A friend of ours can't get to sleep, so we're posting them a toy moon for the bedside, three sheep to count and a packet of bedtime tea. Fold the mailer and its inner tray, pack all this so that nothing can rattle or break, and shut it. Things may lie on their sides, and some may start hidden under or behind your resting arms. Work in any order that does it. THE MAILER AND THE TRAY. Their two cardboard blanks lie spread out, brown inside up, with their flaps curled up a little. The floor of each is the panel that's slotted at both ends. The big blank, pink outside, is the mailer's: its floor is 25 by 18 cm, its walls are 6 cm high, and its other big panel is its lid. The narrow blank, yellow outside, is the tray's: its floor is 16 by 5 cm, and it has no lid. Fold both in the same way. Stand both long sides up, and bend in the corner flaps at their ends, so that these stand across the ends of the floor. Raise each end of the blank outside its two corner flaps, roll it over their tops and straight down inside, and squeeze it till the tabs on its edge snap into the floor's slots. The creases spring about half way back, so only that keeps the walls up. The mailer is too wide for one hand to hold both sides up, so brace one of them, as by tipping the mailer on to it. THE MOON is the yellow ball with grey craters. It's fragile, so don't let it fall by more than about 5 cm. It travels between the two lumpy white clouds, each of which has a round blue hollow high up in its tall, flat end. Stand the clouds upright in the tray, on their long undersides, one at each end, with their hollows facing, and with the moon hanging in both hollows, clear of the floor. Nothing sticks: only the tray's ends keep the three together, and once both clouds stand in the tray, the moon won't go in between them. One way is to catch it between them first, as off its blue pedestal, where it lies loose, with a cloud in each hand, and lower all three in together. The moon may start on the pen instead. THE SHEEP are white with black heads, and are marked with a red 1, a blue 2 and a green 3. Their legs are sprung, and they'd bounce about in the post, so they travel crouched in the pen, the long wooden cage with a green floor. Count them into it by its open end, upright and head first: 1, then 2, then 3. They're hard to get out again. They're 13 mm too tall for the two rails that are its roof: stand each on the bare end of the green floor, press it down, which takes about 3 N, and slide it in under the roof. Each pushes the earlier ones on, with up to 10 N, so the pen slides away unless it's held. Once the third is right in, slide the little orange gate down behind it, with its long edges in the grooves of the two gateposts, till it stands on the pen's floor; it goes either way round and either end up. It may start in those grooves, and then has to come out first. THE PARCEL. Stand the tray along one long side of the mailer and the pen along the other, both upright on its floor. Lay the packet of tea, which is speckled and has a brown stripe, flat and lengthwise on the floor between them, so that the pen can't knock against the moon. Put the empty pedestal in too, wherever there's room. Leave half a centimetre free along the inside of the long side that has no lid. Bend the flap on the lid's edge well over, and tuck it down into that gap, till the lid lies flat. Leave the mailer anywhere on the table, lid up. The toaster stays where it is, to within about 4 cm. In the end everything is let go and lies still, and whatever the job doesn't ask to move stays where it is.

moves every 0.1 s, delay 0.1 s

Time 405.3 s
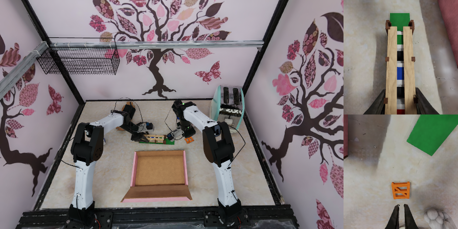C549 R522707388513599508456499590028 L466714389565576497495501400039

R498513498500499500529
R498514499500499500516
R498515500500499500506
R498517500
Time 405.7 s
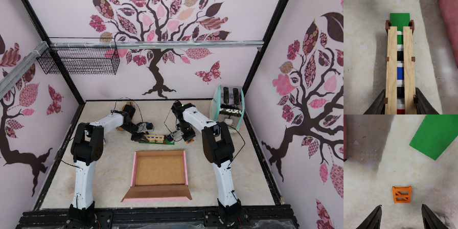C549 R522710388514599507455499589058 L466714389565576497495500400039

R499518499
R499518499
R500517499
R500516500
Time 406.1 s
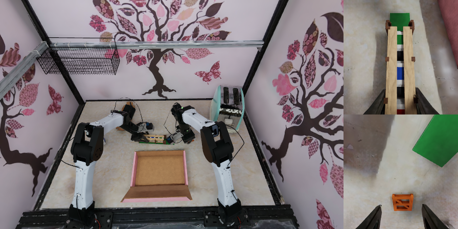C549 R522714387514599507455500589058 L466714389565576497495500400039

R500512500
R500512500
R500512500499500500500
R501514499
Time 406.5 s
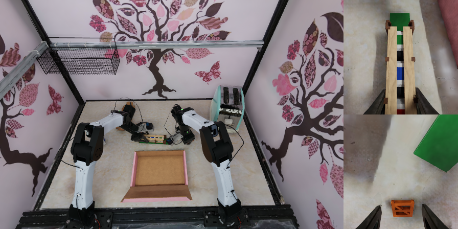C549 R522716387514599507455500589058 L466714389565576497495500400039

R501514499
R501510499
R501507499
R501506499
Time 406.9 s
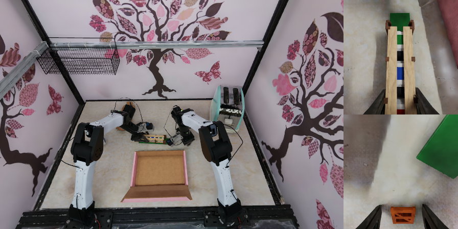C549 R522719387514599506455501589058 L466714389565576497495500400039

R501505499
R501505499
R501505498
R501505498
R501505498
R501505498
R501505499
R501504499
